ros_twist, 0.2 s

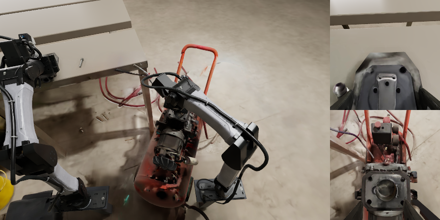R 324 -133 697, 50 -17 -85, -35 -93 -3, 52. L 462 418 844, 83 21 -52, 23 -97 -2, 84. Camera -150 -43 1363, 56 -4 -83, -6 -100 0

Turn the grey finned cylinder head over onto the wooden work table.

right_twist: {linear: {x: 0.000, y: 0.000, z: 0.000}, angular: {x: 0.00, y: 0.00, z: 0.00}}
right_gripper: {position: 0.051}
left_twist: {linear: {x: 0.001, y: 0.000, z: 0.002}, angular: {x: -0.01, y: 0.02, z: -0.01}}
left_gripper: {position: 0.084}
